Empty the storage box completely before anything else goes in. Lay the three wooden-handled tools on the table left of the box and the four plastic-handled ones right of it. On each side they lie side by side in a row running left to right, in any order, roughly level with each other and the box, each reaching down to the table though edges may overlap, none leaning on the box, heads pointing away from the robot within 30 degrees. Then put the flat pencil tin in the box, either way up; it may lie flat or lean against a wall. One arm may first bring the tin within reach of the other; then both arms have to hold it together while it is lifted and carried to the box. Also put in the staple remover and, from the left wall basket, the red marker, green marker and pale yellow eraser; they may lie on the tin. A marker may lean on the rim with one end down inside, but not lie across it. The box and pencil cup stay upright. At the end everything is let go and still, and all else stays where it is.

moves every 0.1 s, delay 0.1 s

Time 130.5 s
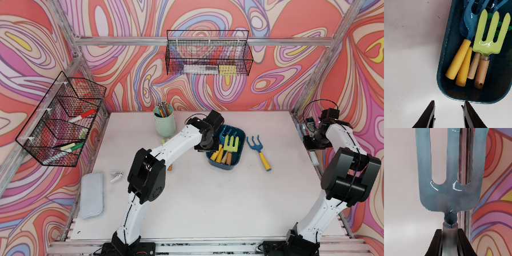C550 R640696383520594527598480500019 L520693378520593530597485482036

R498554509493494506490 L556504491495505495500
R498540508496496505490 L535503493496503497500
R498530508497497504490 L522502495497501498500
R498521509499498503490 L508503495497500500500
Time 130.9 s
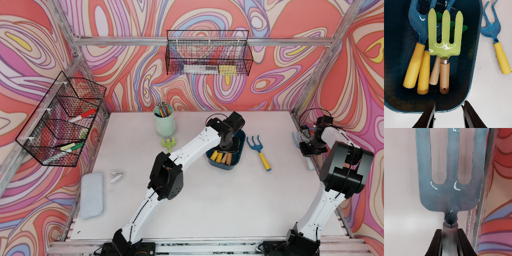C550 R641712383514597519599484506019 L543693376529592527594478473036

R498516509500498503490 L501503497
R498514509501498503490 L499504497
R499513509501498503490 L499504498
R498513508500498503490 L500503498
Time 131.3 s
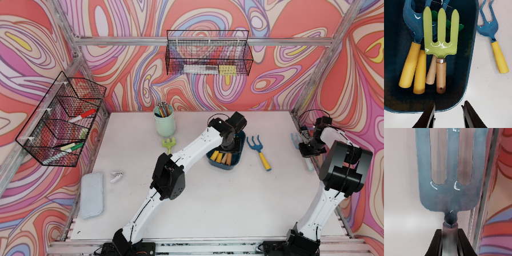C550 R641713383514597518599485507019 L544693375530592526594477474036

R498513508500498503490 L500503499
R498511507 L500503499
R499506505 L500503500
R500500504
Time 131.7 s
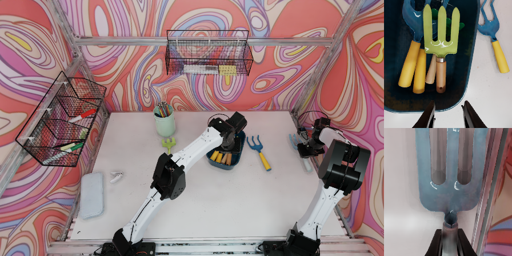C550 R641717384511598517599487508019 L544693375529592525594477474036

R501498503
R501498502
hold
R500501498
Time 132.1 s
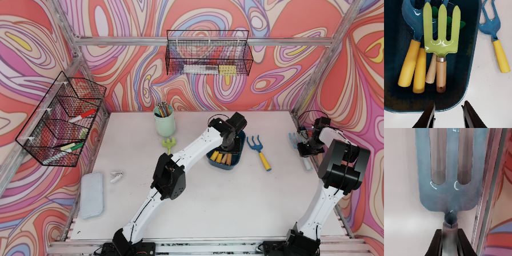C550 R641716386511598519599487509019 L544694375529593525594477474036

R500501498
R499501498
R499501498
R500502498
R500501498
R500501498
R500501498
R499501498
R500501498
R500501498
R500501498
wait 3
R500501499500501500515 L506507507500500495493
R500501499500501500515 L512515514500501491493
R498491494500501500513 L508530518497500491500
R496481489 L501540520496499494500
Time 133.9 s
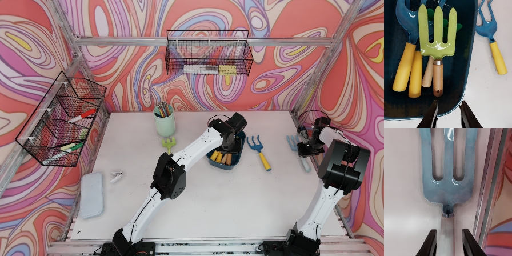C550 R641716385511598519599487509032 L546696376533591524593473474029

R496459489502500499500 L499542517495499497500
R497437492504500498500 L500539511496500499500
R501424502508500496500 L504531505497501500500
R505421510510501495500 L505523502
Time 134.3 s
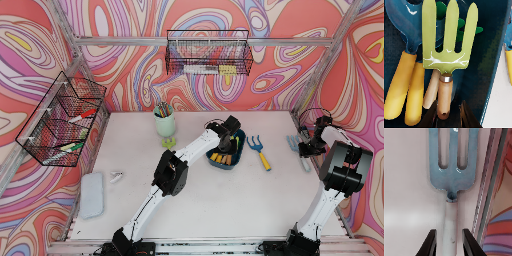C550 R640710383510598517599488509032 L545708381534592520593470478029

R504440509508501496500 L506518501499501500500
R502459503505501497500 L507515501
R499476497 L508511500500502500500
R499482497 L509507501
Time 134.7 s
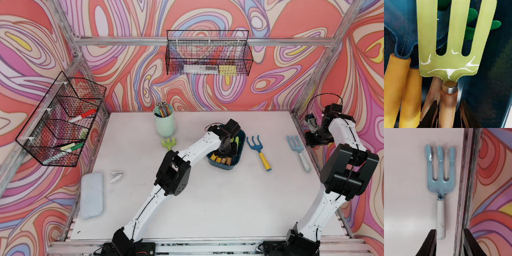C550 R641695386513596524598485508032 L546714382534592518593470478029

R500481500503500498500 L507507501
R501480501504500498500 L505509498
R501480502504500498500 L503508496
R502480503504501498500 L503507497
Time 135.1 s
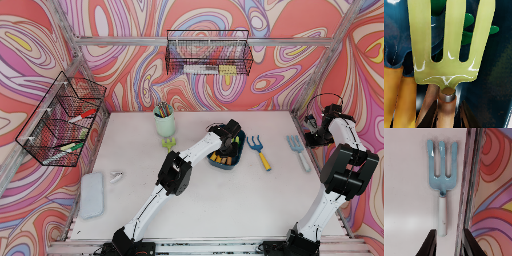C550 R641695385512597522599486508032 L548715383535592519592469477029

R502481503504501498500 L502507497
R501485502504500498500 L502507497
R500492500 L501506497
L501506497
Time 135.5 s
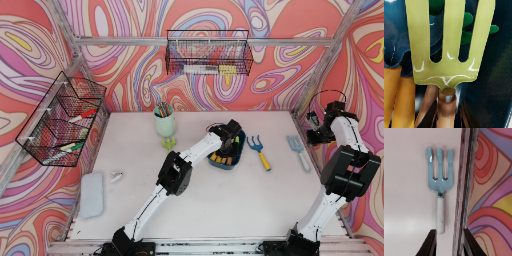C550 R641690386514595526598483507032 L548715383535592519592469477029

R500505500 L501506497
R500506500 L501506497
R500506500 L500505498
R500506500 L500504498
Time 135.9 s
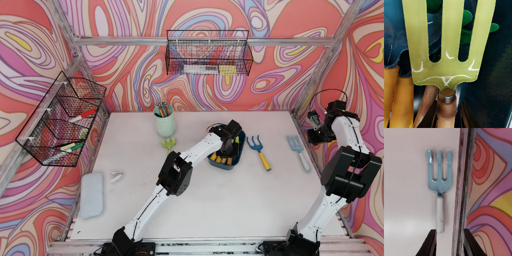C550 R641689386514595527598483507032 L549716383535592519592470477029

R500506500 L500504498
R500506500 L500504498
R500505500 L500504498
R500504500 L499504498
R500504500 L498503499
R500503500 L498500500
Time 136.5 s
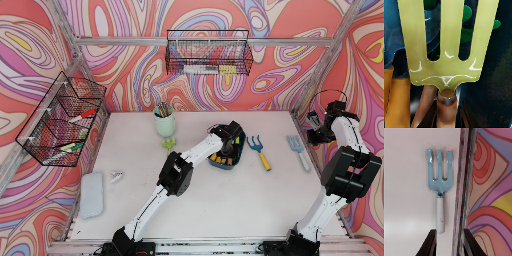C550 R641690386514595527598483507032 L549717382535592519592470476029

R500503500 L498498501
R500502500 L497496502
R500502500 L497495502
R500502500 L498495502
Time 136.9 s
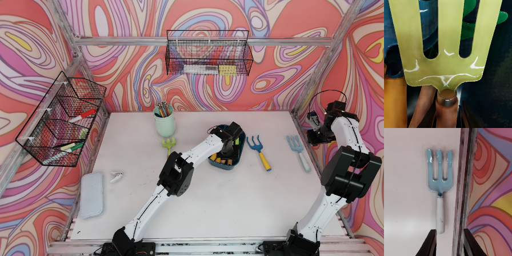C550 R641690386514595527598483507032 L549718381535592518592470476029

R500502500 L499495501
R500502500 L499495500
R500502500 L500495501
L500495501
L500495501
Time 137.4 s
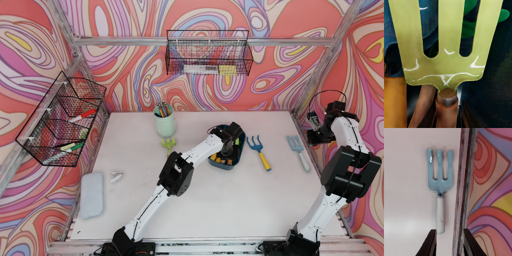C550 R641690386514595527598483507032 L549718381534592517592470476029

L501495501
L501495501
L499496501501500499471
L498497502501500499471
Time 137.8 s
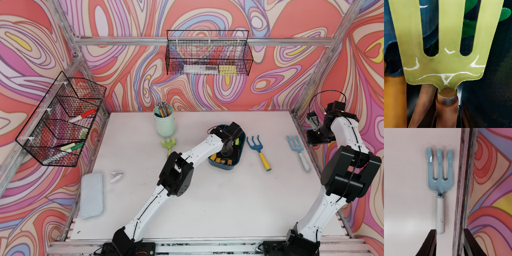C550 R641690386514595526598483507032 L549718381534593517593470476026

L499497502501500499478
L499497502501501499478
R489500501501506502500 L499487502502500498478
R478500501502512505500 L498476503503500497490
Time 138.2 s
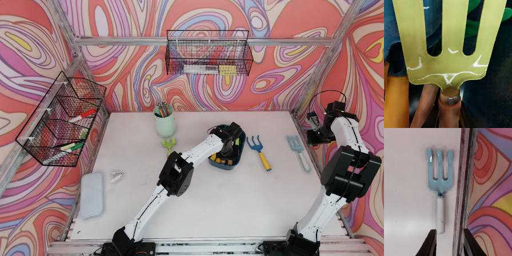C550 R641690386514595526598483507032 L549718381534593517593471476023

R457500500502516507500 L498460505504500495490
R437496501504517509500 L499443507506500493490
R422489501506518509500 L498421514511499488490
R417481501508519509500 L498402521515498484490
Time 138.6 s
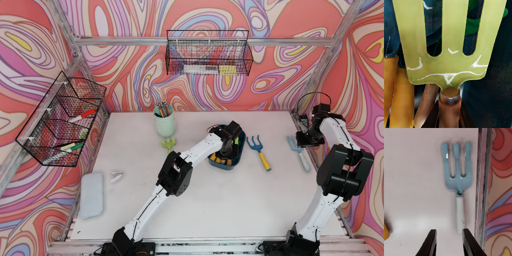C550 R631696385511597521599489498032 L547716380533593517593471477023

R418478502509520509500 L469418516511495487490
R419481502509521510500 L440445508505492492490
R420485501507522510500 L418477501499491497490
R420487500507522510500 L415491503498490498490
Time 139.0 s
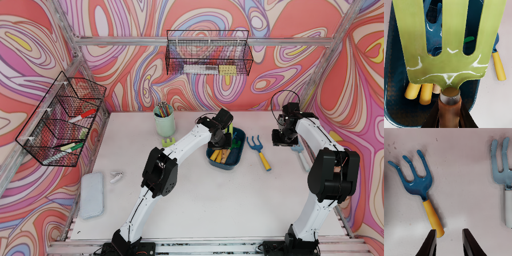C550 R602695386505597523599498486032 L539695382539589525591466479023

R420486500507522510500 L422493507501491497490
R421487500506522510500 L428490508503492496490
R422488501506522510500 L438499509504493495490
R422489504506522510500 L445511510503494496490
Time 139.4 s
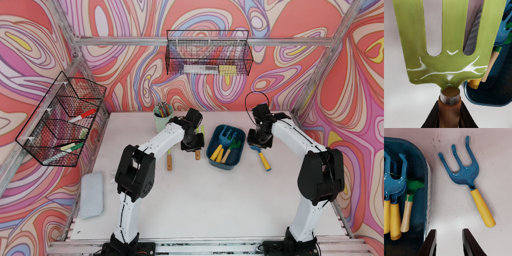C550 R571694385499597526595509471032 L504698382531592522595469496023

R423494503504519510500 L464530506499497498490
R424496503503517509500 L480544502496500499490
R436495503503514507500 L496540502496502499490
R447494503503512506500 L503541502495502499490
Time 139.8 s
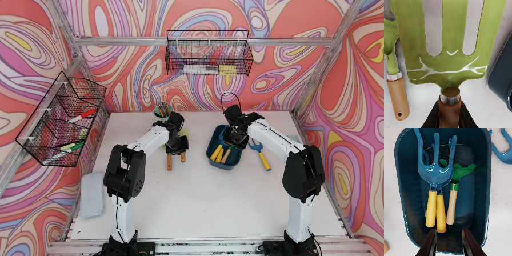C550 R547694385494595529590518461032 L489705382529593521595470504023

R468494502503509503500 L505531502496502499490
R482494502502507502500 L505522502
R494494501502506500500 L505511503
R498494501502504499500 L505507503
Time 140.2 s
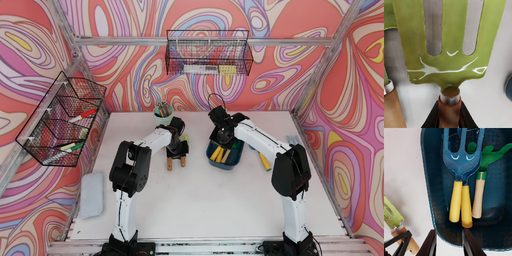C550 R532694386491594532586524455032 L489715382527595515596472505023

R499494500501503499500 L504507501
R499494500 L504507500
R499494500 L504507500
R499495500 L504507500
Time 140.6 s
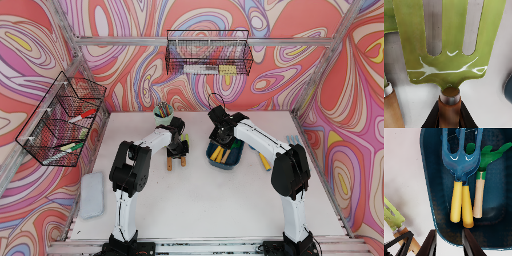C550 R532694386491594532585524453032 L490715382528595516596471504023

R499496500 L503506500
R499498500 L502505500
L501503500
hold
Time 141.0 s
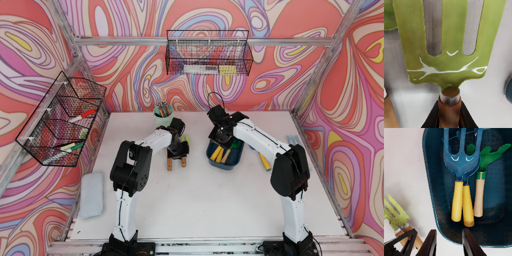C550 R531692386492594533585524452032 L490716382529594516595470504023

hold
hold
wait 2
R499507509501499504495 L500500499499500501514
R498514518502499508495 L500500499499500501514
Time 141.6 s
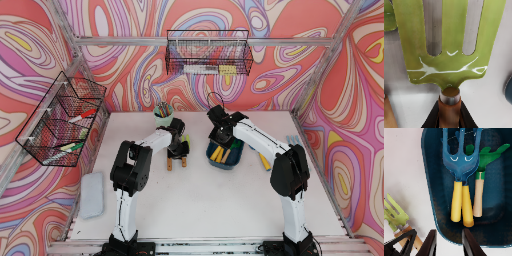C550 R531693386492594533585524452031 L491717383530594516595469503023

R504525524501500510500 L497490495500500500513
R511536524498500509500 L495479490
R516541521496501507500 L496458490502500500500
R513539517496500505500 L497437491504500499500
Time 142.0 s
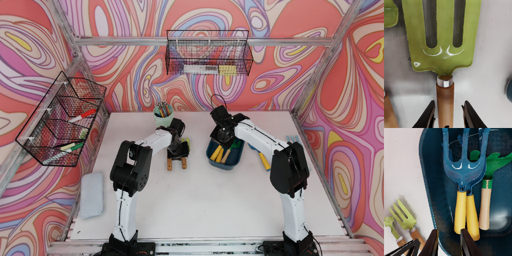C550 R533699392488593533582529450028 L490716381529595514595470504036

R505532511496498504500 L500425501507500498500
R500527507497497503500 L502422509509499497500
R496523504497497502500 L502440508507499498500
R496521504497497502500 L500459502504499499500
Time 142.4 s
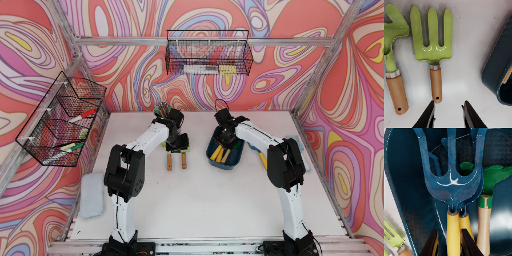C550 R537710395488595529580527447028 L491699383531593520595468502036

R495515505498497502500 L498476497
R493509507500497503500 L498482497
R492503508501497503500 L498482499
R491504507501497503500 L499481500503499499500
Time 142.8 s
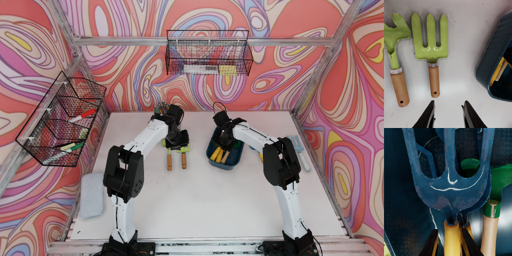C550 R536715396488596527580525446028 L491695383531593520595468502036

R492506505500497503500 L499481501504499499500
R492508503500497503500 L500481502504499499500
R493507502500497502500 L500482502504499499500
R494506501500497502500 L500485502504499499500
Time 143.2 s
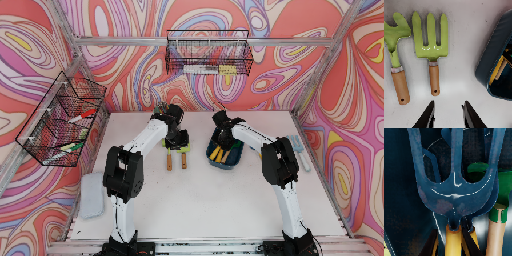C550 R535715398488595527580526446028 L490694382531593520595468502036

R494506501500497502500 L499492501
R494506501499497502500
R494506501499497502500 L499503501
R494506501499497502500 L500504500
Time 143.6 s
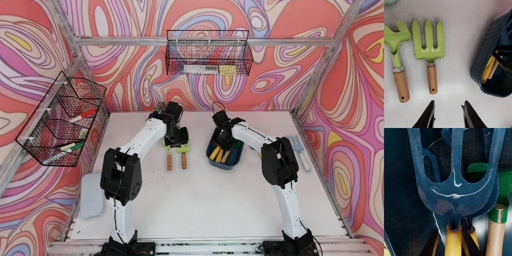C550 R535715398488595528580526447028 L491690383533592524594466501036

R495506499499497502500 L500504500
R496505499 L500504500
R497505499 L500504500
R498505499 L500504500
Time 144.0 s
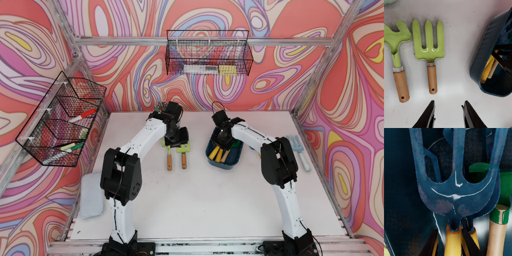C550 R535716398487595528581526448028 L491689383533592524594466501036

R499505498 L500504500
R500504498 L500504500
R501502498 L500504500
R502500498 L500504500
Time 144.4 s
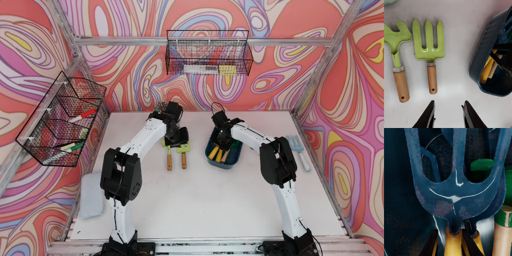C550 R533717399485595527582527449028 L491690383533592524594466501036

R503497498 L500503500
R503497498 L500503500
R503496498 L500504500
R503496498 L500503500
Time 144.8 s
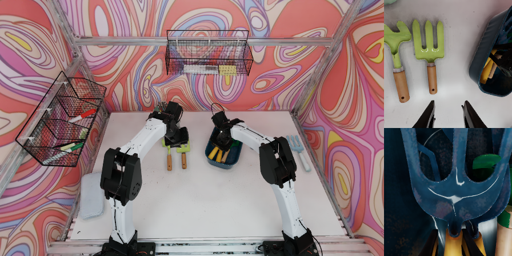C550 R533718398484595526582528449028 L491689383533592524594466501036

R503496498 L500503500
R503496498 L500503499
R503496499 L500504499
R503495499 L500503499
R503495499 L500502500
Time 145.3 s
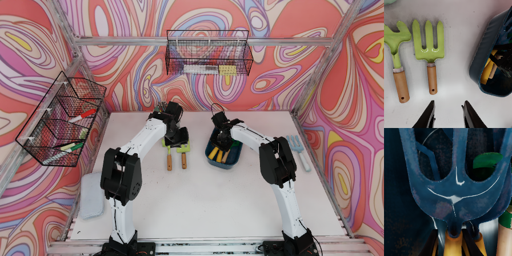C550 R533718398484595526582527449028 L491690383533592524594466501036

R503495499
R502495500
R502495500
R501495501
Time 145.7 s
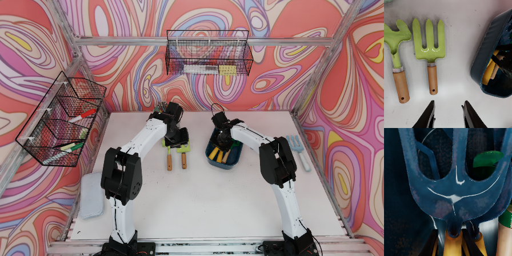C550 R534718398485596525582526449028 L491691383532592523594466502036

R500495502
R500496503
R499497503
R499497503
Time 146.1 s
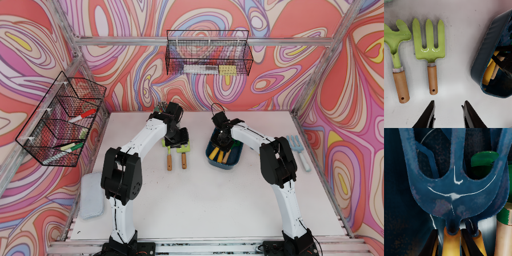C550 R534718397486596525582526449028 L491691383532592523594466502036

R499497503
R498498503
R498498503
R498499503
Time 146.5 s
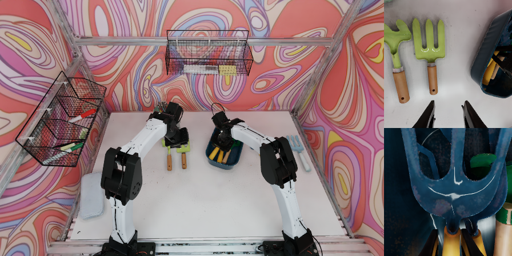C550 R534717397486596525582526449028 L491691383532592523594466502036

R498499503
R499500502501500501472
R501501501501500501472
R500501501501500501482
R500501501501500501482
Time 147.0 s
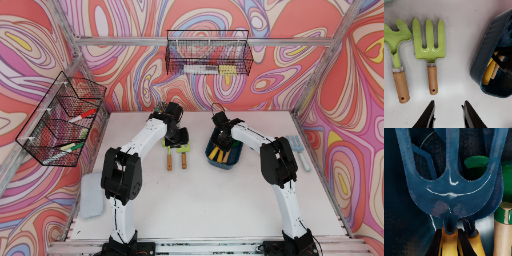C550 R534717397486596526582526449019 L491691383532592523594466502036

R502491496501500501482
R505481492
R506466487500498500490
R506453485500496500490
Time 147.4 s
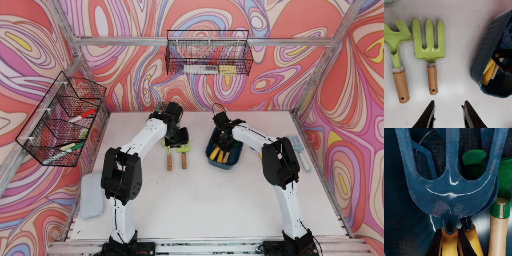C550 R535715396486595526582526449019 L491690383532592523594466502036

R511441493503491499490
R515433502506485499490
R541449504505481496490
R567471498502479492490
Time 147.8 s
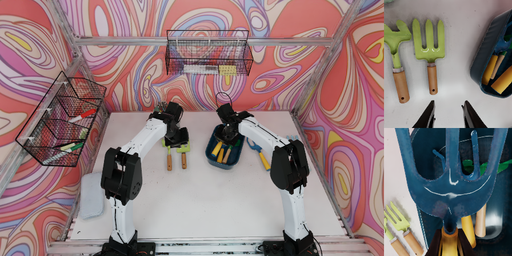C550 R538698394484594530585528456019 L491690383532592523594466502036

R588494490498478488490
R591507486495476486490
R584510486495473487490
R580507488496471488490
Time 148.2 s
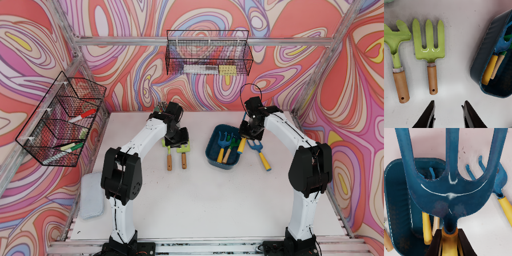C550 R563692394490595529592520467019 L491690383532592523594466502036

R579504488497471489490
R580502489497471489490
R579502492498473489490
R579503495499474490490
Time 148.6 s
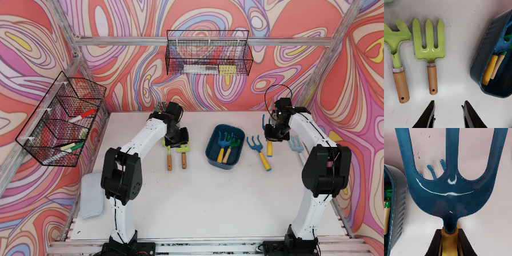C550 R597693391498597524599505487019 L491690383532592523594466502036

R571515498498480493490
R565528500497484495490
R541549500494488499490
R522567499490491503490
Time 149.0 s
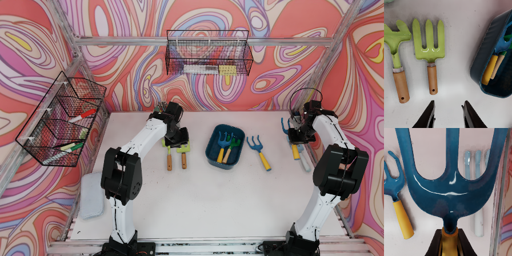C550 R622695388504597522600496499019 L491690383532592523594466502036

R504567499489493505490
R497560499489494506490
R496543501492496505490
R496532502495497505490
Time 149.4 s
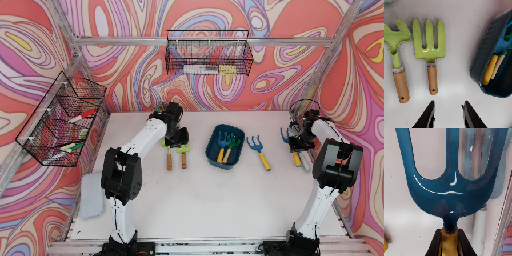C550 R626711387502599513600497504019 L491690383532592523594466502036

R496522502497497504490
R497517503498498504490
R496516502498498504490
R496516501497498504490
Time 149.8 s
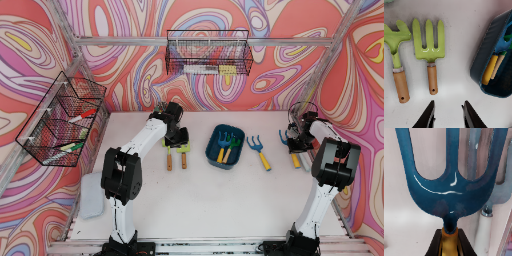C550 R626713387502599511600498504019 L491690383532592523594466502036

R496516501497498504490
R496516501497498504490
R496514500498498504490
R497507501499499503490
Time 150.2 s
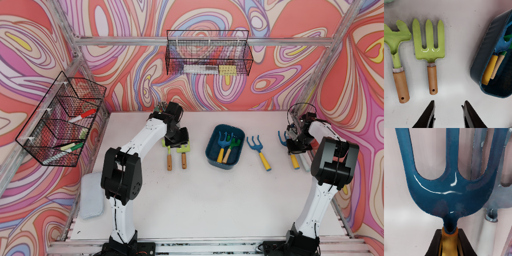C550 R626717387500600509600500505019 L491690383532592523594466502036

R498500502
R499498502
hold
hold
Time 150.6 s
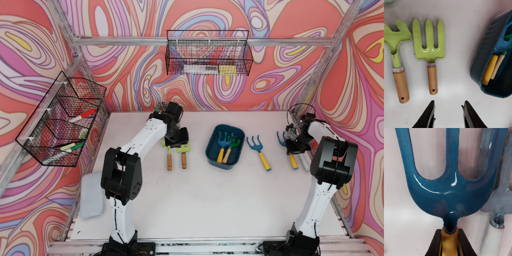C550 R625717388498600510600502506019 L491690383532592523594466502036

hold
R500500499499500500516
R500500499499500500516
R498489492499500500514
R495480484
